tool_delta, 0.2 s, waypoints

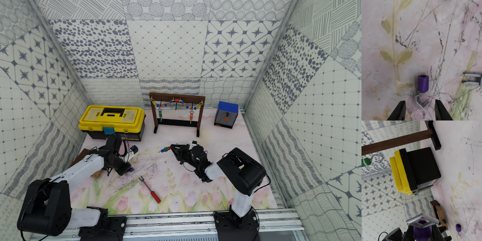R -28 757 437, -75 20 63, 1 96 -29, 16. L -276 817 346, 20 96 22, 74 0 -67, 34. Camera 876, 1 77 64, 100 -2 0

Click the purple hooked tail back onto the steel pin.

R499500500500500500485 L496502499499501503501
